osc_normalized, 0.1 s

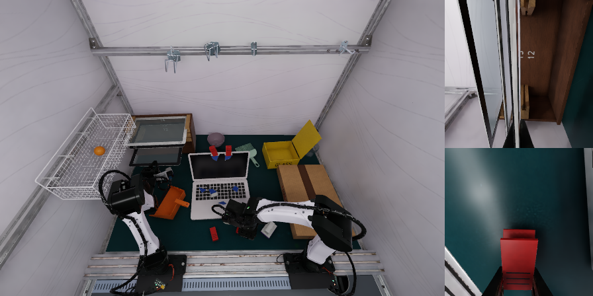R 119 -56 27, 0 0 -100, 95 -31 0, 26. L 447 408 123, 100 1 4, 4 1 -100, 5. Camera -134 52 890, 66 0 -75, -1 -100 0

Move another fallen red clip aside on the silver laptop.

[-0.001, -0.003, -0.004, -0.007, 0.005, 0.002, 0.99, 0.000, 0.000, 0.000, 0.000, 0.000, 0.000, 1.00]
